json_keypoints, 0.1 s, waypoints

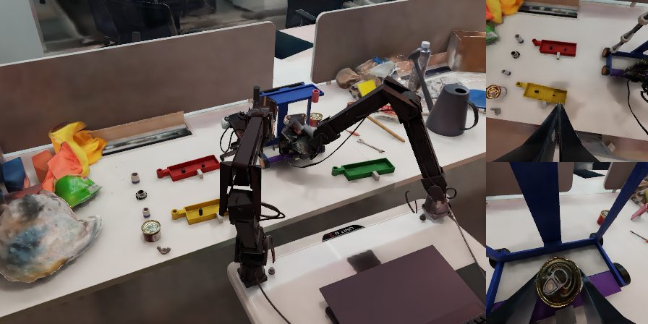R 428 -46 65, 83 -19 -52, -22 -98 2, 53. L 258 227 199, 61 9 -79, 16 -99 2, 0. Camera -663 619 930, 73 -32 -60, -40 -92 0
{"right": {"points": [328.3, -22.2, 127.6, 435.8, -10.1, 64.1, 420.0, -81.2, 65.5]}, "left": {"points": [185.3, 216.0, 294.1, 259.6, 216.7, 199.4, 256.3, 236.4, 199.0]}}

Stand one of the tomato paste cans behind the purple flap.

{"right": {"points": [329.3, -20.9, 132.7, 437.0, -17.1, 72.8, 424.1, -72.2, 72.8]}, "left": {"points": [171.8, 268.5, 302.9, 247.5, 265.3, 209.3, 245.5, 285.2, 209.1]}}
